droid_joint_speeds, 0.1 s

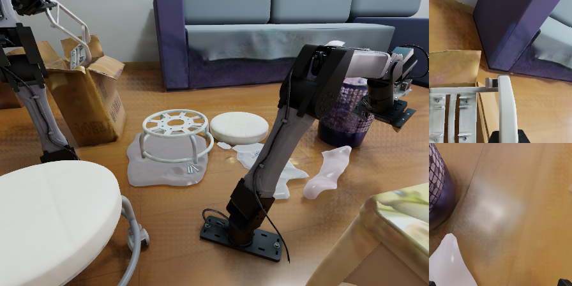R joints -40 117 112 -46 0 -1, 419 -627 191, 48 -39 -78, -64 -77 -1, 92. L joints 57 86 127 -58 46 -17, 287 496 520, 96 15 -22, 25 -84 48, 12. Camera -361 -340 488, 81 29 -50, 34 -94 0

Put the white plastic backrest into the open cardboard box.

[0.00, 0.00, 0.00, 0.00, 0.00, 0.00, 0.00, -0.01, 0.13, -0.09, -0.11, -0.04, 0.07, 1.00]
